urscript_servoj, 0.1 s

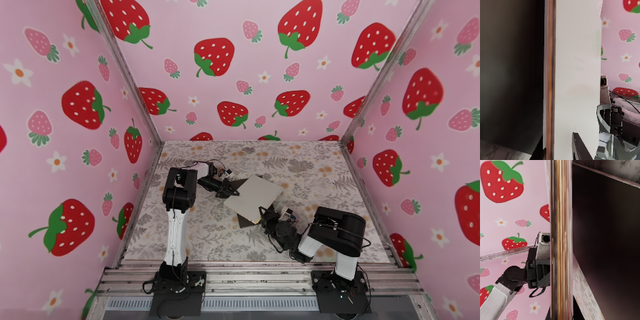R joints 60 109 19 76 30 105, 265 -24 68, 86 47 -22, -26 1 -97, 9. L joints -9 135 92 -63 67 14, 356 93 47, -26 -89 -38, -3 -38 92, 21. Camera -113 68 887, 63 0 -77, 0 -100 -1
servoj([1.0448, 1.9079, 0.3298, 1.3191, 0.5173, 1.8286]) # right
rq_move(232) # right
servoj([-0.1570, 2.3595, 1.5994, -1.1013, 1.1671, 0.2367]) # left
rq_move(198) # left

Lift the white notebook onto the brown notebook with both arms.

servoj([1.0437, 1.9078, 0.3218, 1.3328, 0.5307, 1.8042]) # right
rq_move(255) # right
servoj([-0.1567, 2.3618, 1.5994, -1.1021, 1.1699, 0.2406]) # left
rq_move(207) # left
